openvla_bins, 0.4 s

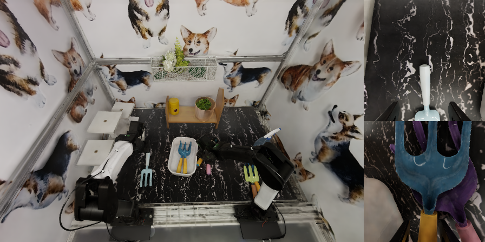R 127 217 916, -15 30 94, 80 59 -6, 36. L -219 152 839, 0 28 96, 100 -2 1, 56. Camera 872, 0 -64 -76

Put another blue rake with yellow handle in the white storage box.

134 124 121 130 129 127 0 128 128 128 128 128 128 157
